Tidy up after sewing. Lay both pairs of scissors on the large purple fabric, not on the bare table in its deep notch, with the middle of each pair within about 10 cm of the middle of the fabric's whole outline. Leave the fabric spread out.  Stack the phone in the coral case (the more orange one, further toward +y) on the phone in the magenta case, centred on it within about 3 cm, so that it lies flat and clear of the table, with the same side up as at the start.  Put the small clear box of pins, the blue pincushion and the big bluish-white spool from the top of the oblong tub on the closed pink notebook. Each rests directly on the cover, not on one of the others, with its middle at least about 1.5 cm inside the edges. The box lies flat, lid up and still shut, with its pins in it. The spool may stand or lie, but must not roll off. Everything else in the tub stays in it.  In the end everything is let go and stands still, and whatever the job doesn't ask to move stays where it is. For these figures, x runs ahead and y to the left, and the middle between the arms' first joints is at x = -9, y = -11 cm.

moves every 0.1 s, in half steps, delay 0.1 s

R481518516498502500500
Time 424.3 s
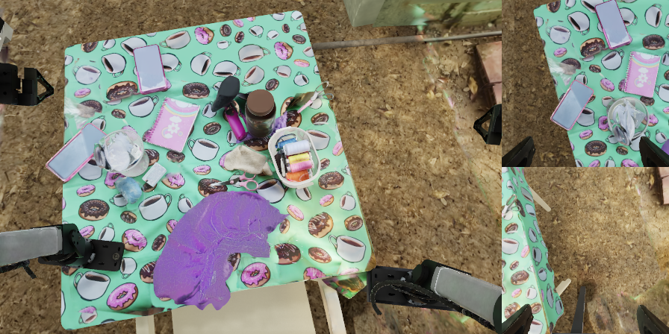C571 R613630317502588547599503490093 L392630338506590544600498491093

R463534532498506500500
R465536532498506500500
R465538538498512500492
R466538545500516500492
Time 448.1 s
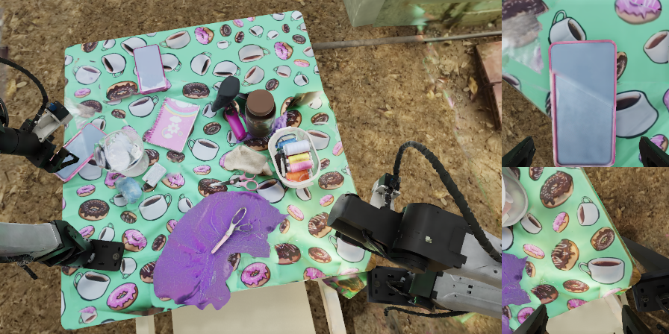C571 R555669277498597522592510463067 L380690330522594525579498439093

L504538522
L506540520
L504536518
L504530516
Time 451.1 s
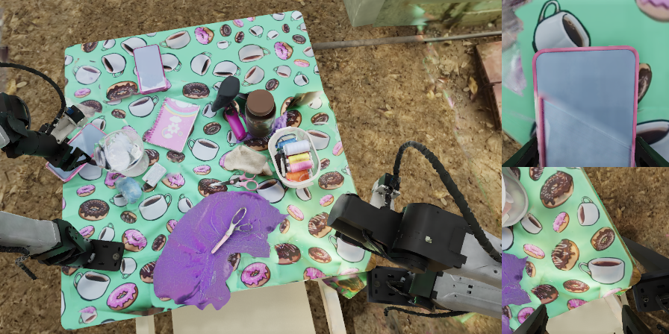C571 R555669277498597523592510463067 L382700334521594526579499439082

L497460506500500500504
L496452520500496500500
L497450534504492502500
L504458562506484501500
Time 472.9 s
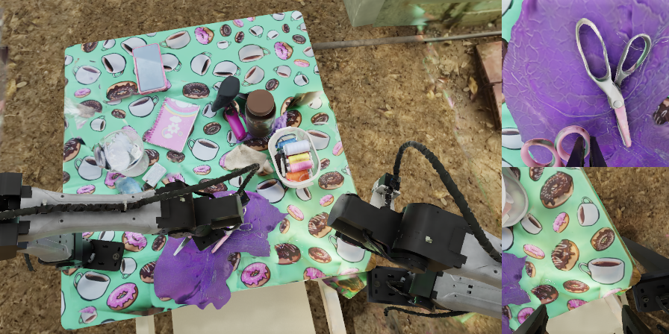C571 R555669277498597523592510463067 L476694281511599505555498417007

L505514508508496497500
L505516508508498497500
L501522508508500499500
L499520508508500499500
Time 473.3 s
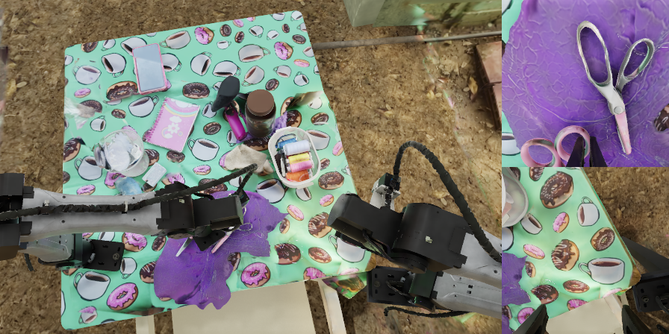C571 R555669277498597523592510463067 L476695281513599506556497417007

L499514508508500501500
L501510508506500501500
L501510508506500501500
L501510508506500501500
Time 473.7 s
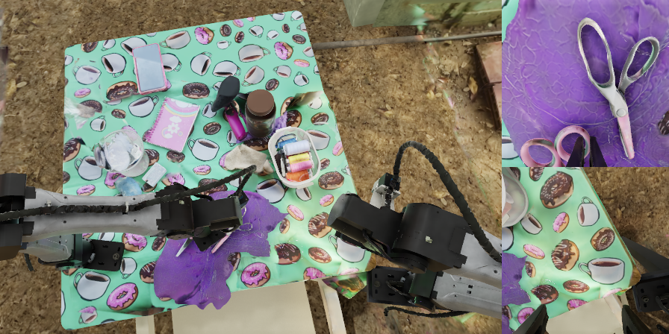C571 R555669277498597523592510463067 L476696281513599506556498417007

L501510506506500501500
L499510506506500501500
L496510504
L496508502
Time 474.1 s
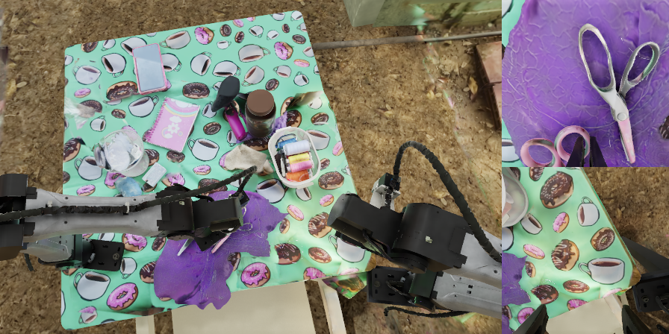C571 R555669277498597523592510463067 L477696282514599508556499417007

hold
hold
hold
hold
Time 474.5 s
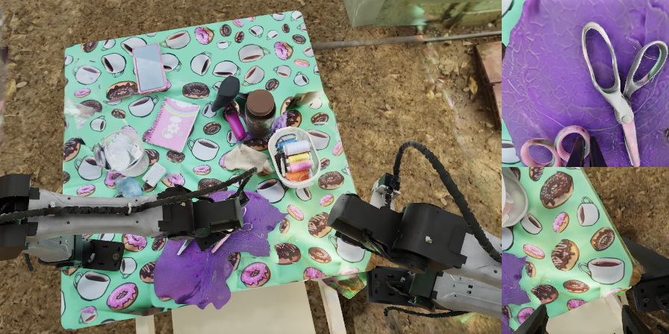C571 R555669277498597523592510463067 L476697282513599509556500417007

L498500498498500500514
L500500500498500500514
L500498500498500500509
L500498500
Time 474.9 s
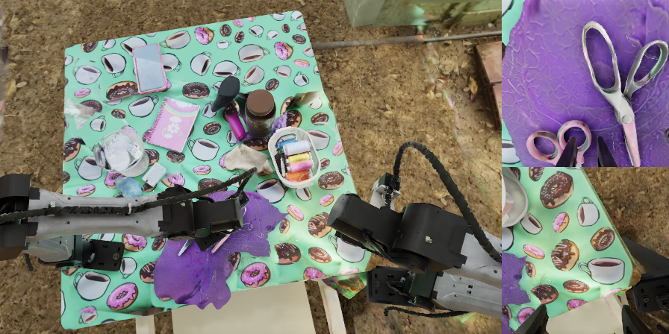C571 R555669277498597523592510463067 L476697282513599509556500417020

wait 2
L500478498
L500458498
L495454515502510504509
L491456529503520508509
L476466547505532514516
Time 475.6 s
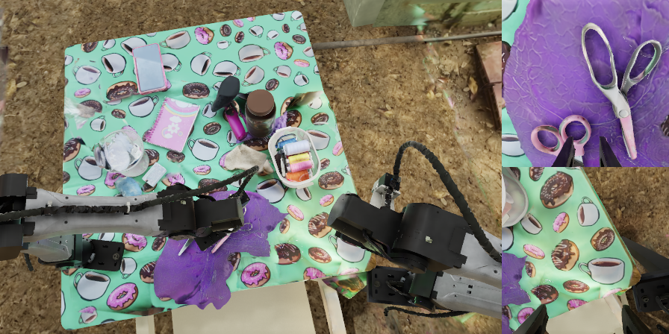C571 R555669277498597523592510463067 L476694283511599509554502416028

L467472557506542518512
L459478558506550522516
L457480556506556523510
L455482553504558524513
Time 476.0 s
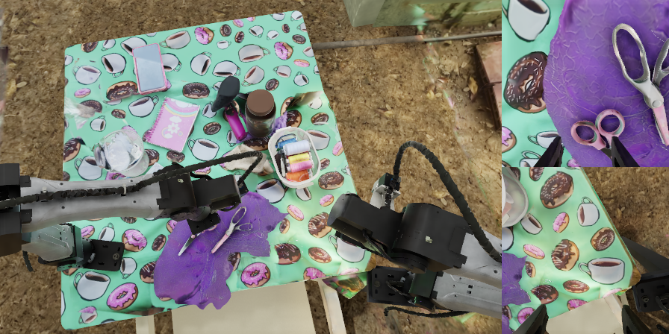C571 R555669277498597523592510463067 L471692292504600509538507408049

L453486549505558526508
L450488545503558528510
L448488541501558528507
L445486537499558528509
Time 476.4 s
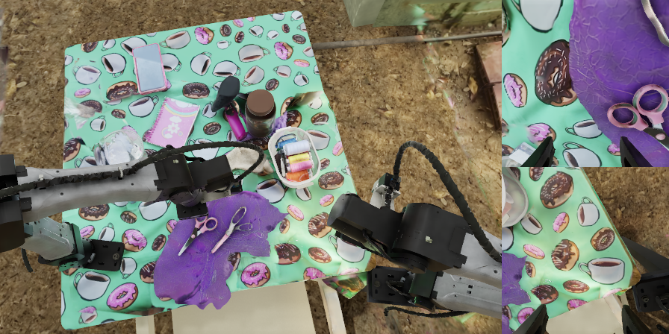C571 R555669277498597523592510463067 L464691299494599510512510401062

L443484536499556528505
L441484536497556528506
L441484536497556526500
L439482538495556527500
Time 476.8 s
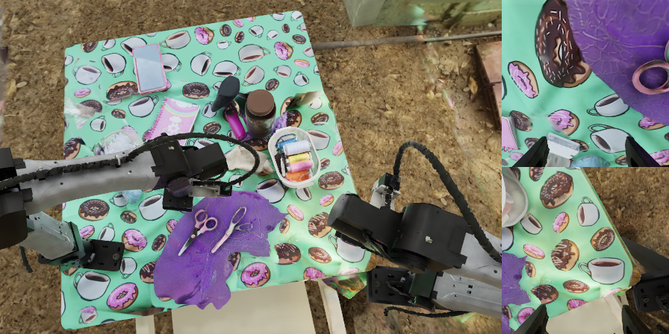C571 R555669277498597523592510463067 L456690304485598511487509401071

L437482536493556527500
L452484525494542521500
L456484520494538521500
L459484516494536519500
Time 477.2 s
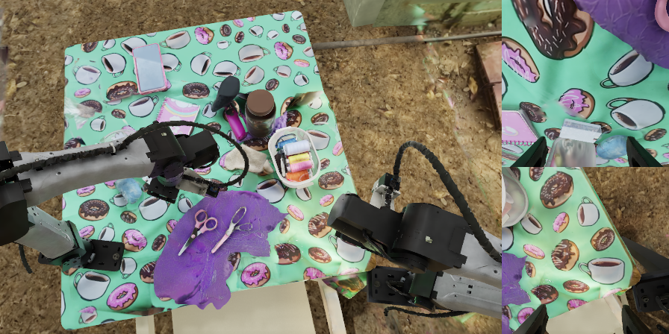C571 R555669277498597523592510463067 L449689309477597512466504406071

L458484518494532519500
L461486516493526515500
L465486511493524513500
L469488509493520513500
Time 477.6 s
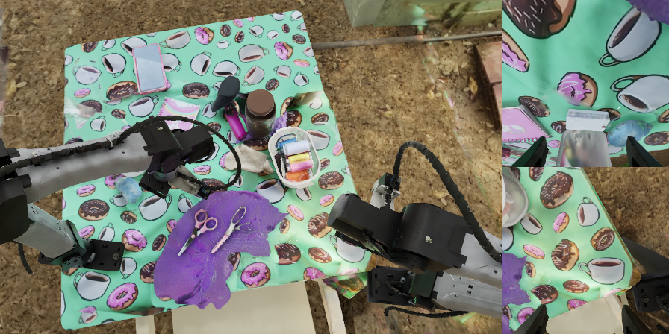C571 R555669277498597523592510463067 L445689312473595513454499411071

L471488507495518513500
L470488505495518511500
L470488505495516511500
L470488505495516511500
